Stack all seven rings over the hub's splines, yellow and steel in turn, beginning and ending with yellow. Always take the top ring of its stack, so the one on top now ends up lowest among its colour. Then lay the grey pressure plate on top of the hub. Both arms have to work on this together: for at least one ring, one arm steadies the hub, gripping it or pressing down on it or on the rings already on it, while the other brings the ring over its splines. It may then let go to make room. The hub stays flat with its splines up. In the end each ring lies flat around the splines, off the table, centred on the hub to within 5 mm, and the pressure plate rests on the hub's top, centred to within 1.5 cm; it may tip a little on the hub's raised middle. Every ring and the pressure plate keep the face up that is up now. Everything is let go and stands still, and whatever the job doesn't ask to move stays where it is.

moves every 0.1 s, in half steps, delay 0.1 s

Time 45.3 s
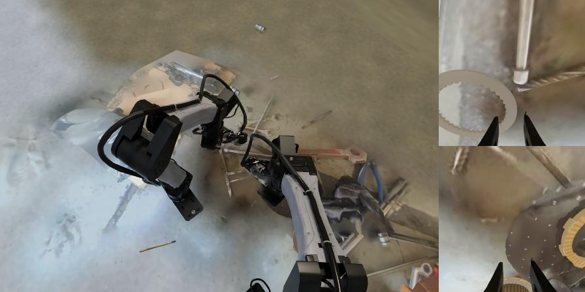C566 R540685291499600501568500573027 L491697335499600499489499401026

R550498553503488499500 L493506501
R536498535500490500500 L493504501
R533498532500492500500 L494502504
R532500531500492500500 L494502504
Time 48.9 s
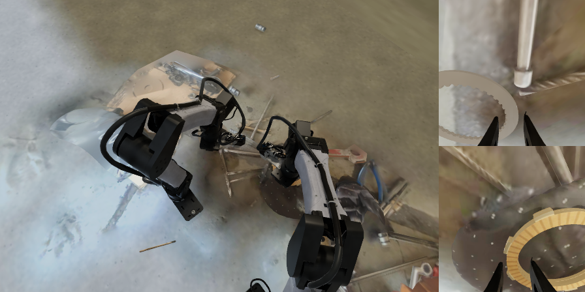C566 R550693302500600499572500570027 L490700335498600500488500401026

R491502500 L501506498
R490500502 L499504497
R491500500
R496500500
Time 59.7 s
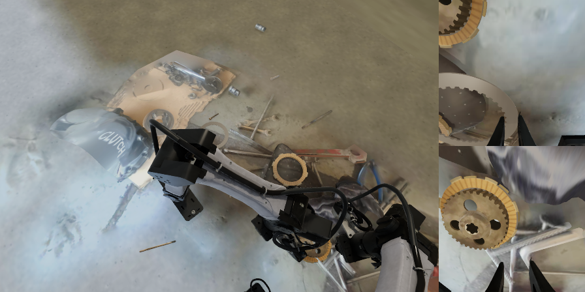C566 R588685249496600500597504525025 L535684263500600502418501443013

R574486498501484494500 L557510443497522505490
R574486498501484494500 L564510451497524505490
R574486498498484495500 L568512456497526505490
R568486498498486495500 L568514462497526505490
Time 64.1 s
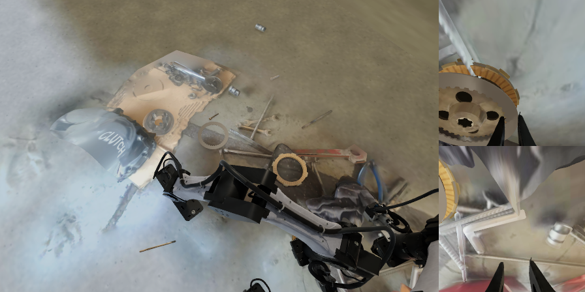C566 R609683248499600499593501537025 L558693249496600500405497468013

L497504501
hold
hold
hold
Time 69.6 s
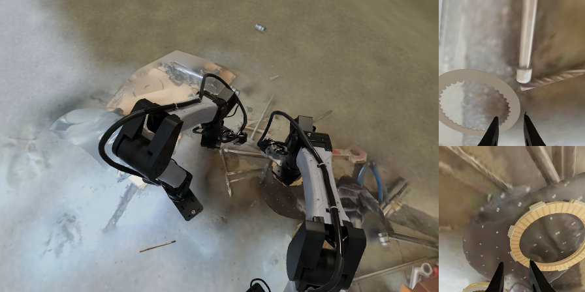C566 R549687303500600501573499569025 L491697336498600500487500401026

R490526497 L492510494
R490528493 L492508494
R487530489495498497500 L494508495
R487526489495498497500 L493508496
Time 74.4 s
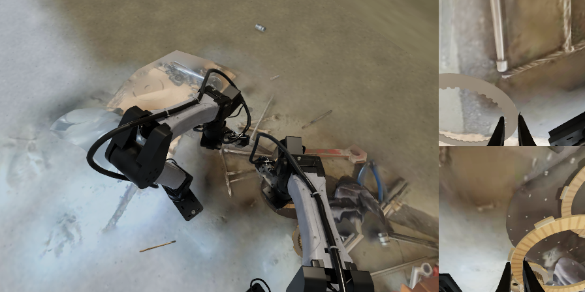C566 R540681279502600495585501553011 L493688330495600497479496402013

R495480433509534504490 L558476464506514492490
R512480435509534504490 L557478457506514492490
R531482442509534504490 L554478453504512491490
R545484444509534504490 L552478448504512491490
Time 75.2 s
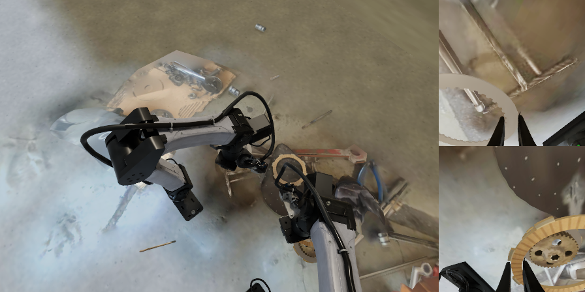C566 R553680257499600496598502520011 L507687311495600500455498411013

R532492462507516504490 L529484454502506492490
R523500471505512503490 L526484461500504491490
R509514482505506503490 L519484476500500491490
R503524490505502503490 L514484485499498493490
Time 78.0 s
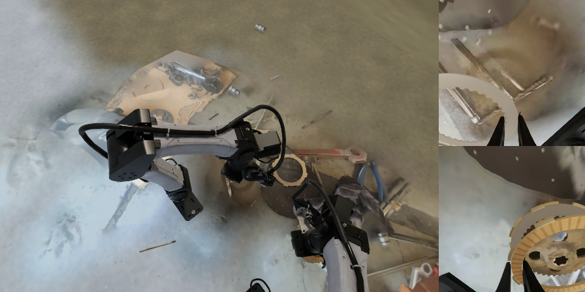C566 R557691251496600498599504513011 L511685305499600501453500412013

R501508498
R501508498
R500508500
R500508500
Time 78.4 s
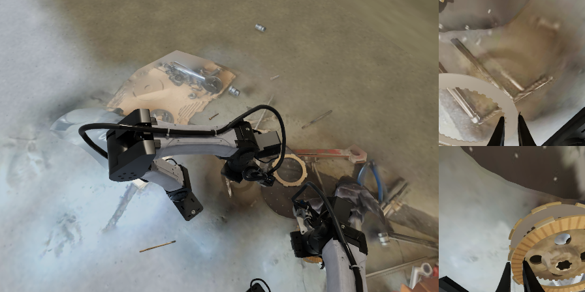C566 R557692251497600499599503513011 L511685305499600501453500412013

R499508497
R500506500
R499504497
hold
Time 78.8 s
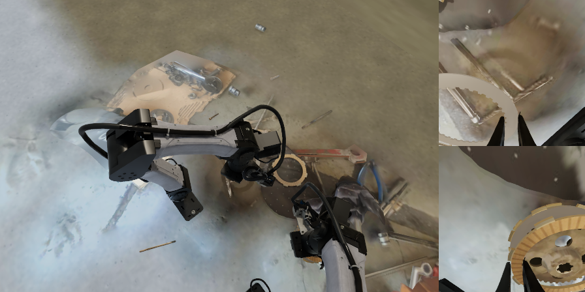C566 R557692251497600499599503513011 L511685305499600501453500412013

hold
hold
hold
hold
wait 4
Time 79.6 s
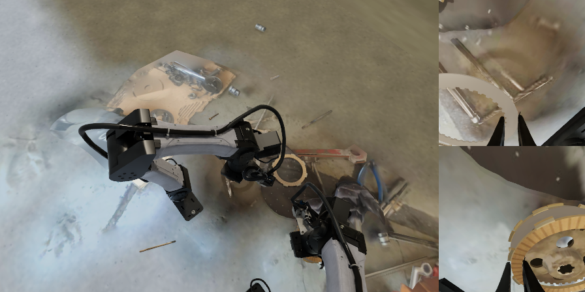C566 R557693251496600499599504514011 L511685305499600501453500412013

hold
R500500500500500500515
R500500500500500500515
R500500500500500500511
hold
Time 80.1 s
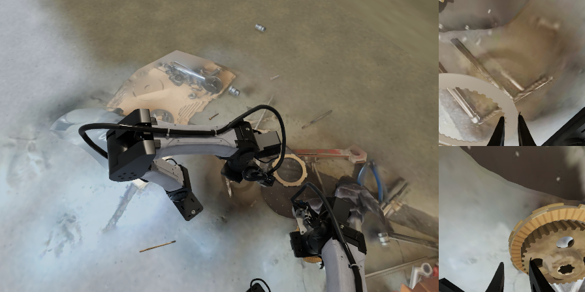C566 R557693251496600499599504514025 L511685305499600501453500412013

hold
hold
R502488501 L507500486500506500490
R503476499 L514498471500510500490
R514462503503498499500 L525498454500514500490
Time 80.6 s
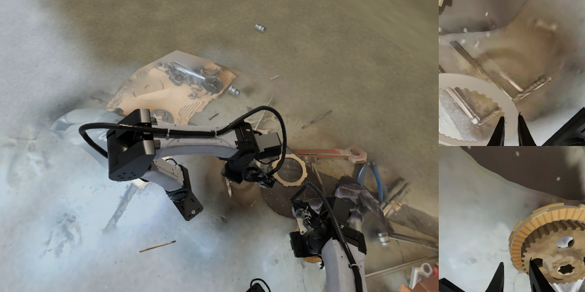C566 R556693250495600497599505514025 L512685303500600501449501414013

R531448510506496496500 L529500445501514503490
R545446517510494494500 L533504438499514506490
R551452514510492494500 L532508435501514507490
R560462509510490494500 L532510434501514507490
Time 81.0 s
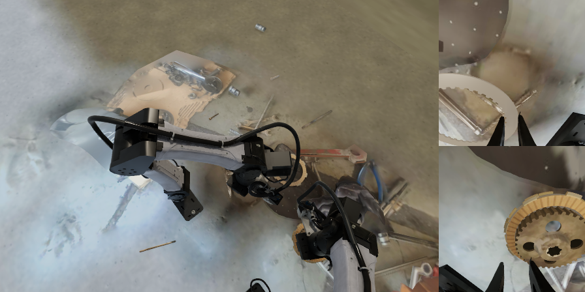C566 R561687249495600497599505514025 L518684292500600501438501422013

R568470507507486495500 L534510434500514504490
R572476504504484495500 L536510435500514504490
R572482502503482495500 L536510435500514504490
R573484500503482495500 L540510433500514504490
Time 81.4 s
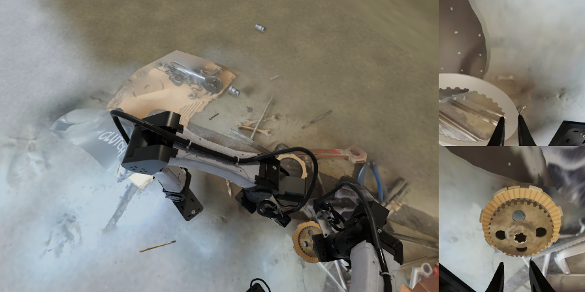C566 R573685249496600499598504518025 L525683279499600501427500431013

R576484499503482495500 L540512433500514504490
R577486498501482494500 L540512433500516504490
R577488498501482494500 L537514433500516504490
R575488497501482494500 L539514434500518504490
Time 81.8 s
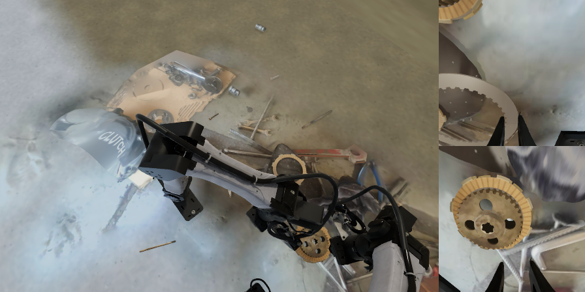C566 R583685248496600500597504523025 L532683268500600501420501439013

R578488496501482494500 L540514437501518507490
R576488495501482494500 L546516442501520507490
R576488495499484493500 L552516448501522507490
R572488495498484495500 L557518457501524507490
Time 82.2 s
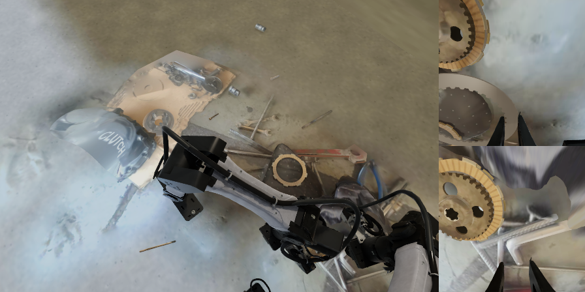C566 R594685247497600500596503529025 L541683258500600501415501448013

R569488496498486495500 L563518462499526506490
R555488496501488494500 L562520468499526506490
R544488497501490494500 L555520474499524506490
R534488499500492496500 L543522481499520506490
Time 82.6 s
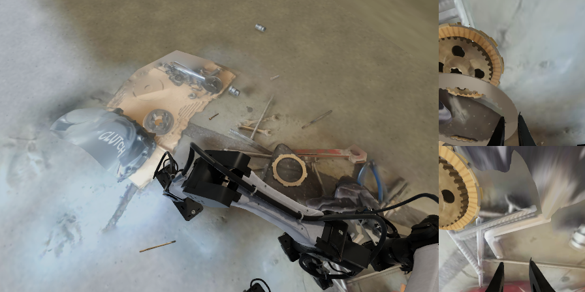C566 R602685245497600501594502535025 L553683251500600500409500459013

R526490502500494496500 L536524486499516506490
R517490502 L529528492501514507490
R513490502 L525530494501512507490
R513490502 L514530498501508507490
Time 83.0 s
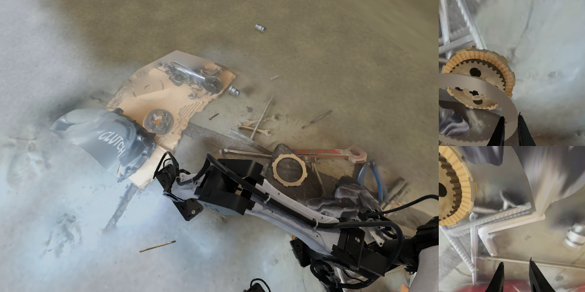C566 R603685245497600501593503537025 L558683249500600500406500465013

R513490502 L508532502501506507490
R513490502 L503536504501504507490
R511490501 L502540505501502507490
R507494499 L499542506503502508490
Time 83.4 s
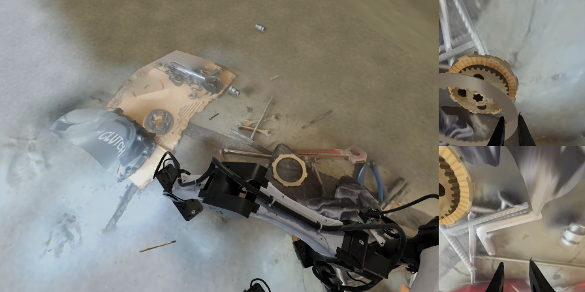C566 R605683246499600501593501537025 L558684249500600500406500467013

R503498499 L500544504501502507490
L497544505501500507490
L494542508503500508490
L490544511504500511490
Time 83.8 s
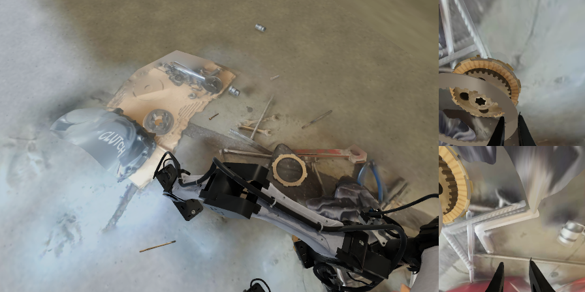C566 R605683246499600500593501537025 L560685248501600500405501467013

L490544511504500511490
L490544511504500511490
L490542511504500511490
L490542511504500511490
L490540511504500511490
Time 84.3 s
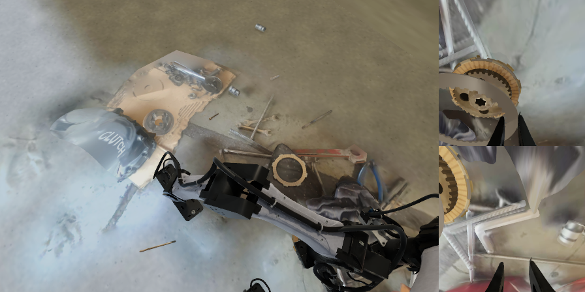C566 R605683246499600500593501537025 L560686248500600500405500468013

L488536510502500510490
L490522506501500507490
L496508505
hold
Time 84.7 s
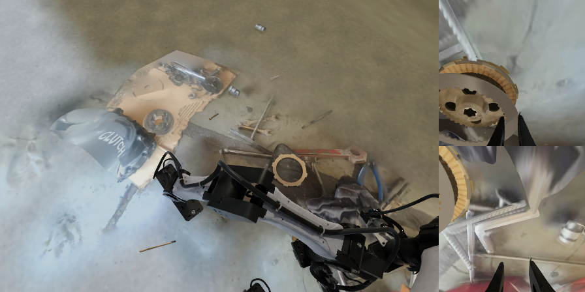C566 R605683246499600500593501537025 L558690248497600501405497468013

hold
hold
hold
hold
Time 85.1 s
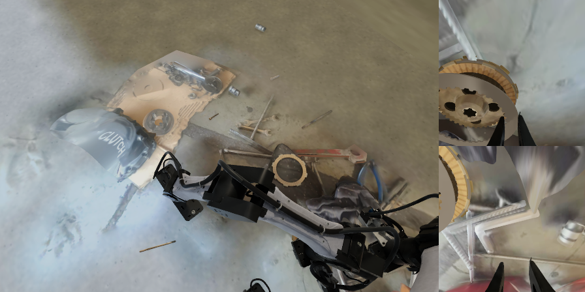C566 R605683246499600500593501537025 L558690249496600501405497468013

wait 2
L500506500
L500510500
L500514500
L500518500
L500512500
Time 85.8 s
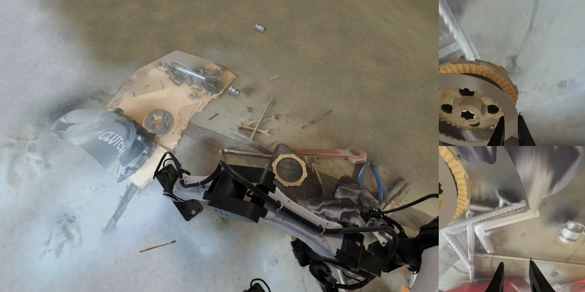C566 R605683246499600500593501537025 L558692249496600501405497468013

L500510500
L503510499
L503510499
L501508498
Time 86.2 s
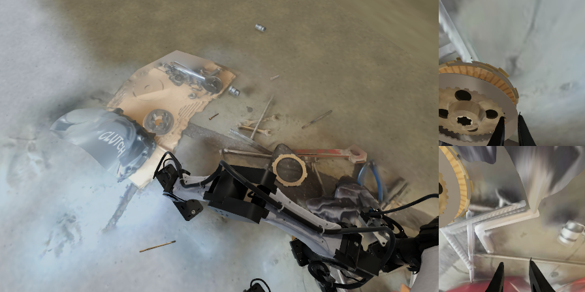C566 R605683246499600500593501537025 L558693249496600501405497468013

L500504500
hold
hold
hold
hold
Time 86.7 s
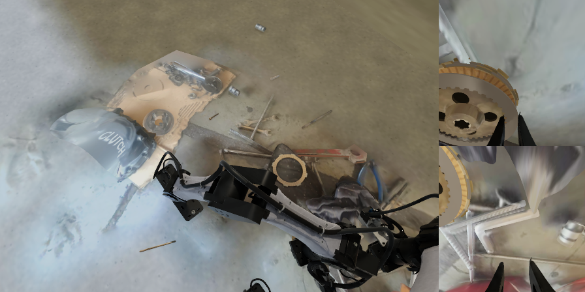C566 R605683246499600500593501537025 L558694249496600501405497468013

hold
hold
L501500498500500500514
L500500500500500500514
L501500498500500500511
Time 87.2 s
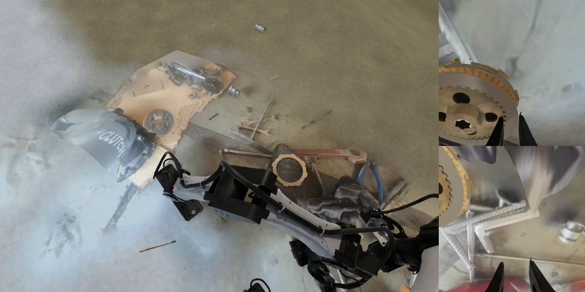C566 R605683246499600500593501537025 L558694249496600501405497468026

hold
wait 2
L497486501
L496470505500496500500
L481458520501486498500
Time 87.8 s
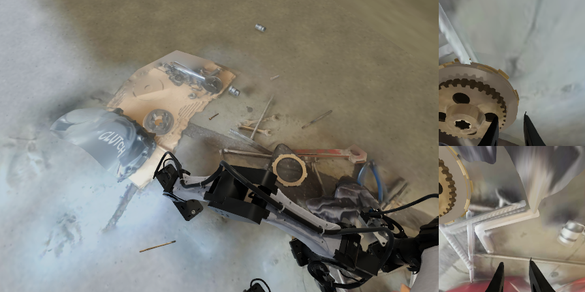C566 R605683246499600500593501537025 L557694249495600502406496467026

L473444532500476496500
L459442547499464493500
L452442557498454490500
R490498502 L446454560500450491507
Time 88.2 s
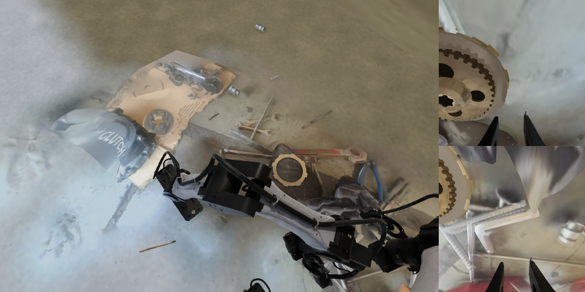C566 R605683246499600500593501537025 L549690257493600502412495453027

R478494505500496500500 L447464559500448491507
R462492506 L444472560502448492509
R443490508500494500500 L446474560502446492506
R429490508500492500500 L447474563500446491509
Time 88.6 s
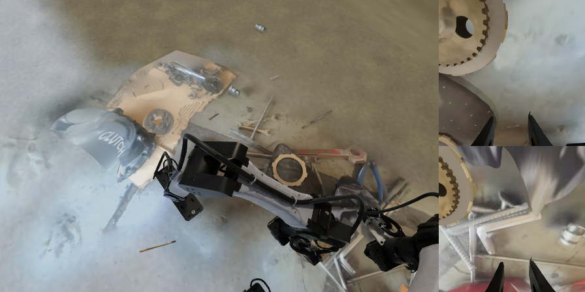C566 R602683247499600500592501539025 L540689266493600501424495435037

R425490508501492498500 L447476563500446491507
R425496508501494498500 L447478563502446492509
R425498508501494498500 L450480562502448492506
R427500509498496499500 L450482565502448492509
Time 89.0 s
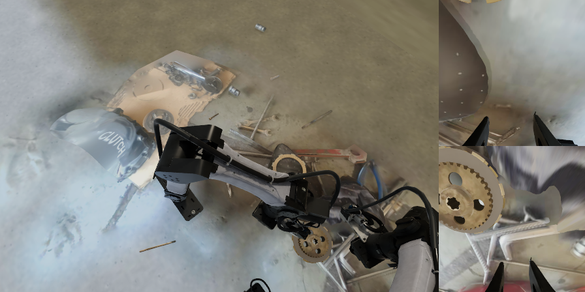C566 R590682249498600500589502545025 L530688277493600500444496417049

R428500511501496498500 L452482566503448490507
R430500515501496498500 L455482569503448490510
R433500518501496498500 L457484570504450493507
R439502526501496498500 L460486574504450493500
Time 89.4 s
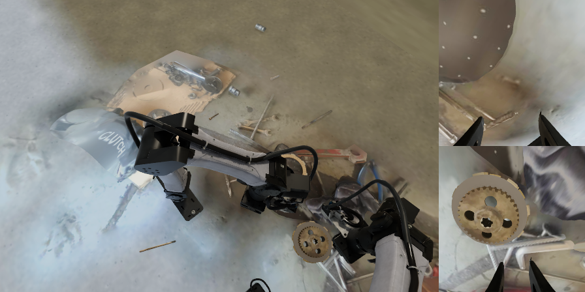C566 R580681253498600499587502550025 L522687288494600499468497405062

R441504529501498498500 L460488574505452494500
R446504534501498498500 L459490576504452495500
R450502538502498496500 L460490578506454496500
R458502544502498496500 L457490579505454498500
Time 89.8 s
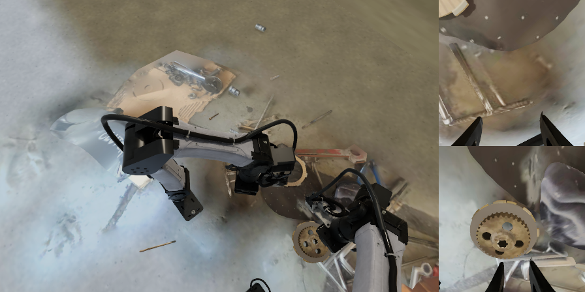C566 R571681259499600499584502555025 L516687301496600498494498400062

R464502551502498496500 L456490576506454496500
R471502559502498496500 L454490576506456496500
R474500563502498496500 L451490574505456498500
R476500562502496496500 L447492572506458501500
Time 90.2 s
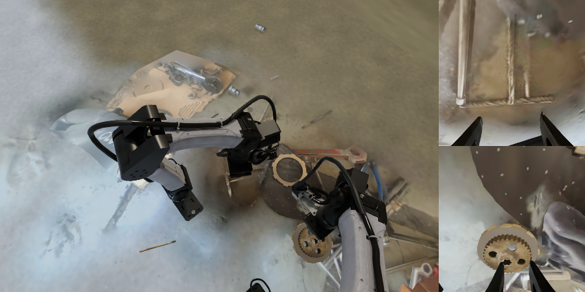C566 R564682269499600499581501559025 L509687315498600497525498403062

R476500562500496496500 L444492568506458501500
R475500559500496496500 L441492567506460501500
R475500561502496496500 L438492563506462501500
R473500556500496496500 L433492559506462501500
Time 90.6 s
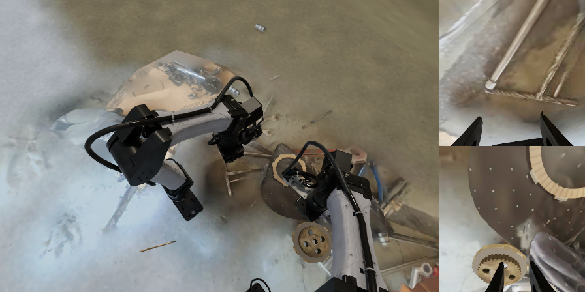C566 R560682280500600501578500562025 L500687327499600497550498413062

R473500556499496497500 L431492555506462501500
R472500557499496497500 L428490552506462501500
R474502558499494497500 L427490549506464501500
R474504558500494496500 L424492545505464503500
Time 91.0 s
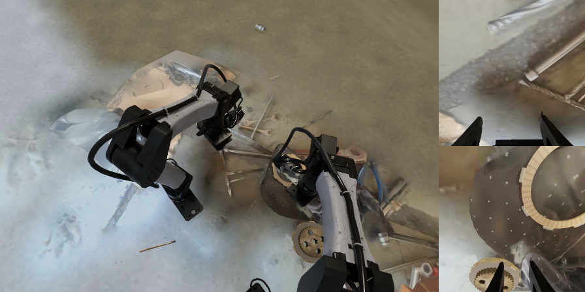C566 R555682290500600500575500566025 L488687336500600497570498429062

R472506557500494496500 L423492543505464503500
R474514554499494497500 L423492540505462503500
R475520552499494497500 L422490542505462503500
R480530541 L423490543505462503500
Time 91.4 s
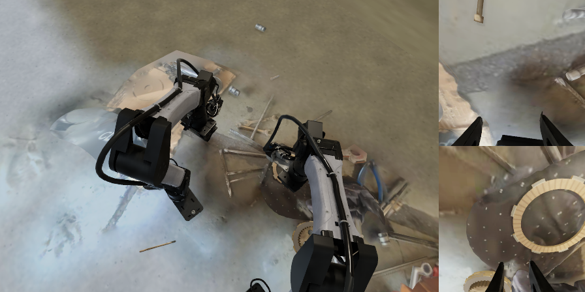C566 R551684300500600500572500569025 L475687341500600496586497449062

R482536531 L424490547505462503500
R489534519 L426484555507462504500
R494532513 L425482561509462504500
R498522508 L425482561511462505500
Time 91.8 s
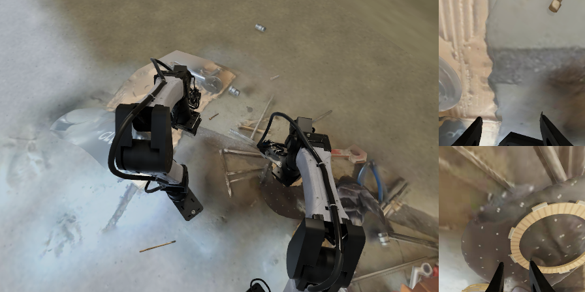C566 R549689302500600499572501570025 L465688346501600494595497468062

R497520501 L423482562509460504500
R496520494 L428478561509462504500
R497522492 L438476559509464504500
R495522491 L452474548508470506500
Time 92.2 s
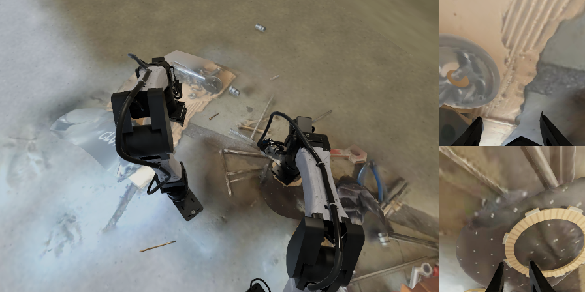C566 R550689304500600501572499570025 L453687354502600495599497488062

R496522489 L460472541506474505500
R496522489 L466472533506478505500
R496520489 L468472529506480505500
R495516491 L476474522505484504500
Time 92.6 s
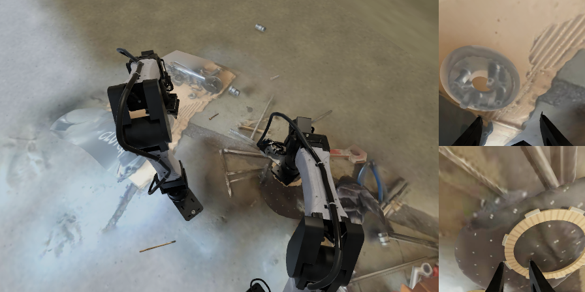C566 R549691303501600500572500569025 L448685359502600497600498499062

R496508494 L482484518505488504500
R499504497 L486492515505492504500
L487498514503492504500
L487500514503494504500
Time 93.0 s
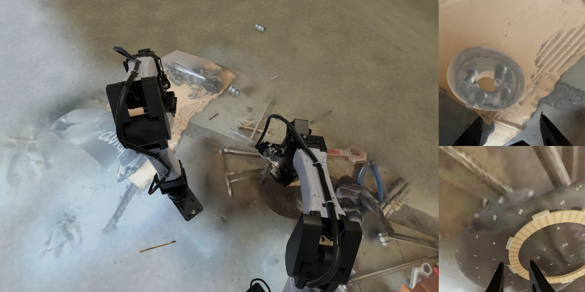C566 R549692302501600499572500569025 L447686359502600496600498502062

L489498514505494504500
L490496511506494505500
L491496509505496504500
L493496505503496504500
